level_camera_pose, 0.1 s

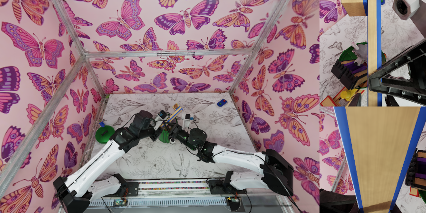R 28 621 370, -75 3 66, 28 92 27, 31. L 0 616 355, 58 61 54, 63 9 -77, 31. Camera 888, -1 78 62, 100 1 0
R507655342425503566528592527031 L500654339558561554563509423031

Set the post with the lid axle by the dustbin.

R507654342425502566526593527000
